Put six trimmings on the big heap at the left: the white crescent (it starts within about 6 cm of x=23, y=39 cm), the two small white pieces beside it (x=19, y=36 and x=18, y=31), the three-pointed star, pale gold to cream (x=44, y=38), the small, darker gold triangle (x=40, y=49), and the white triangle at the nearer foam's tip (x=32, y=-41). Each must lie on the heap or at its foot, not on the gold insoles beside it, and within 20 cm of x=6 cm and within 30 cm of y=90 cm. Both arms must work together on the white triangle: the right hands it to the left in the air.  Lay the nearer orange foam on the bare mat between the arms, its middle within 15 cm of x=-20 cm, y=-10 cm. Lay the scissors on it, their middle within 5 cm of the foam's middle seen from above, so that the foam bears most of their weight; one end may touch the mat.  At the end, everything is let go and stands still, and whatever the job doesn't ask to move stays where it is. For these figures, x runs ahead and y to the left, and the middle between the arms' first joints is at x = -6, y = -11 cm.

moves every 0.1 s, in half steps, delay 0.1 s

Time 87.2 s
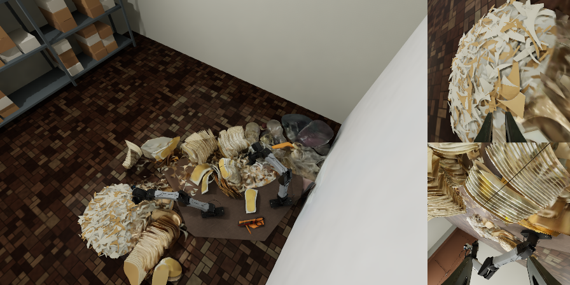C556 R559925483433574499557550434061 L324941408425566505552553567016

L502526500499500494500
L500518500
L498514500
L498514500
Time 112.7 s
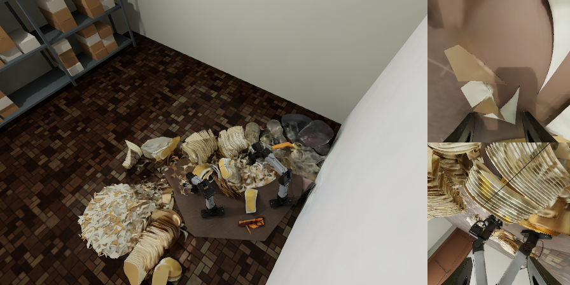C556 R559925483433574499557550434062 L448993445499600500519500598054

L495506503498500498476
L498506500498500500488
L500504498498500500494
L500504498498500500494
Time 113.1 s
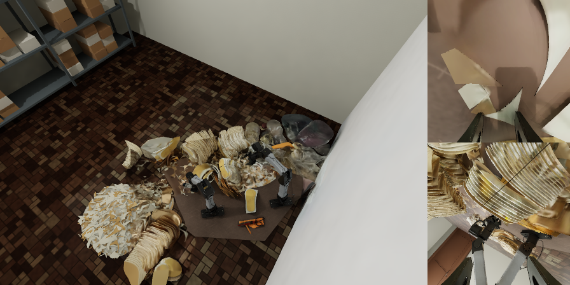C556 R559925483433574499557550434062 L447993446499600500519500598036

L500504498498500500494
L507500497498500500504
L513496496500500500500
L518498493
L522498492
L524492492502500500500
L522486492506500503500
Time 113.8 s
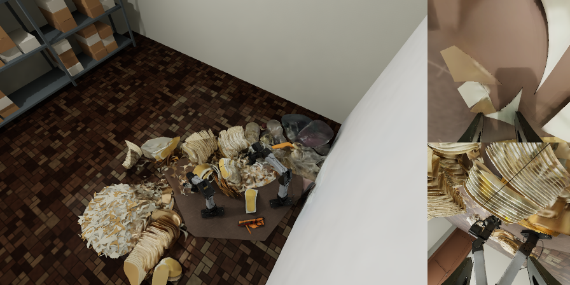C556 R559925483433574499557550434062 L448993446498600500519500598036

L516472493
L511458498
L506450499
L503442505
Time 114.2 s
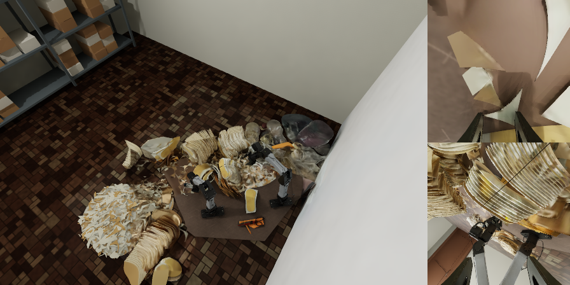C556 R559925483433574499557550434062 L450990445498600500519500598036

L495450513507500503500
L493462517509500506500
L498476512507500503500
L498478510506500503500
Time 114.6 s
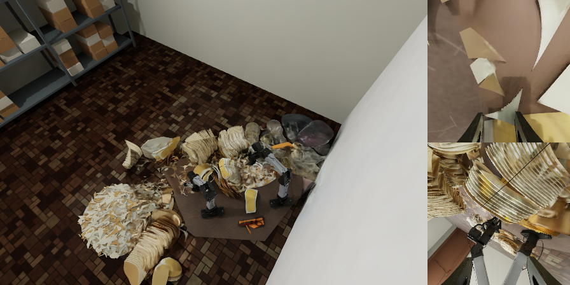C556 R559925483433574499557550434062 L450986445498600500519500598036

L498478510506500503500
L498478510506500503500
L498482510506500503500
L499490506
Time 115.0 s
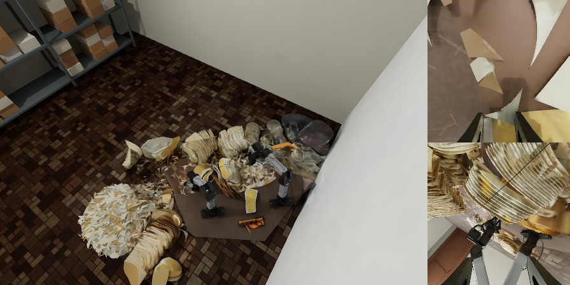C556 R559925483433574499557550434062 L450985445497600502519499598036

L502496502
hold
hold
hold
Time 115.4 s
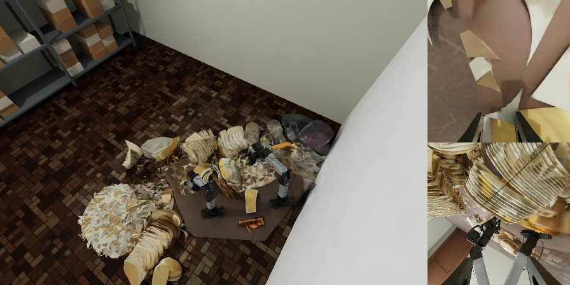C556 R559925483433574499557550434062 L450984446496600502519498598036

hold
L495498503
L479492512504500503500
L452486525507502505500
L424482536511502508500
L394482540510504510500
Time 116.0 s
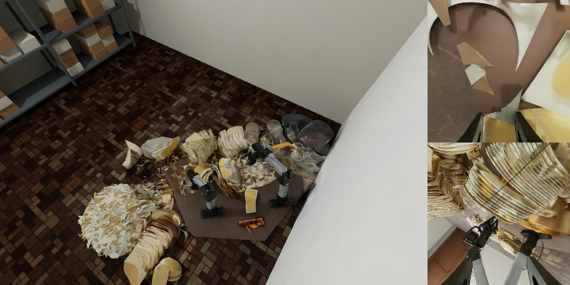C556 R559925483433574499557550434062 L446980449493600507518495598036

L370480540510508512500
L345474541511510518500
L322470533512512523500
L303470519511514529500
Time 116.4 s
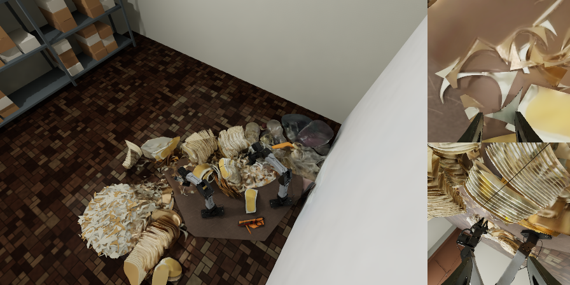C556 R559925483433574499557550434062 L423973457484598514518489598036

L289470497506514532500
L283472474502516533500
L279474451497516536500
L282476429495514538500
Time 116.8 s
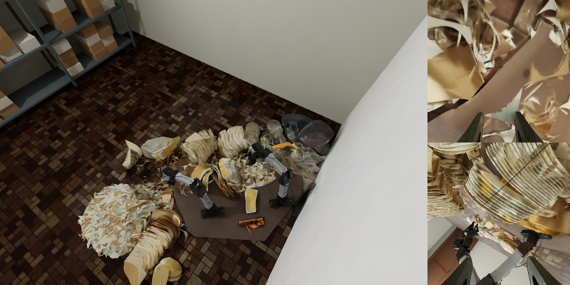C556 R559925483433574499557550434062 L387964457466592521521486597036

L292480408489512537500
L307484391485512536500
L326488380481512535500
L348494372479510533500
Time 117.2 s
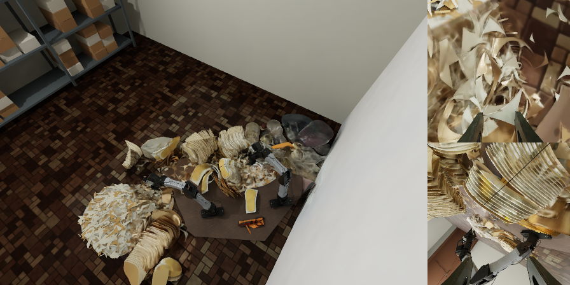C556 R559925483433574499557550434062 L352955442446582519523493597036

L370498375478508528500
L392506383477508522500
L414512398478508518500
L436518418481506513500
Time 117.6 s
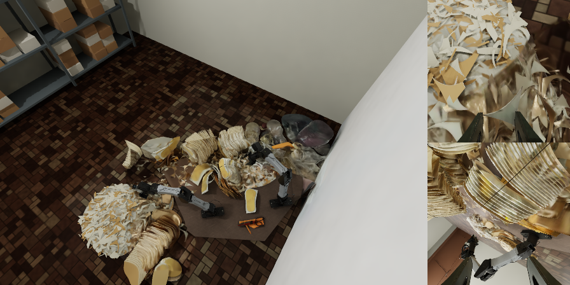C556 R559925483433574499557550434062 L333949423433573513523504597036

L458524445486506508500
L475528473491506502500
L484532487494506499500
L487534491496504497500
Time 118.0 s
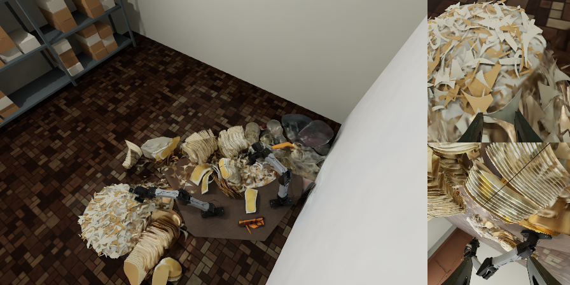C556 R559925483433574499557550434062 L326947413428569509523512597036

L487536491
L489538492
L489538492
L491534492
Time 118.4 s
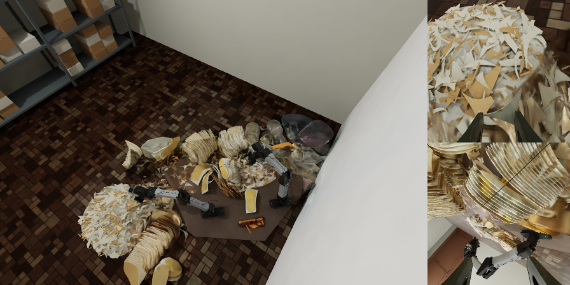C556 R559925483433574499557550434062 L326948413428569509524512596036

L493518495
L496500499
L498490502
L499492504
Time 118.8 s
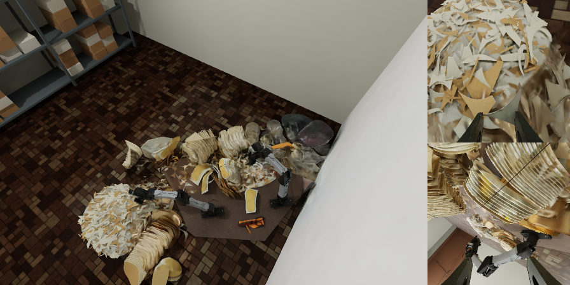C556 R559925483433574499557550434062 L325952412430571509525513596036

L502494502
L502496500
L502496500
hold
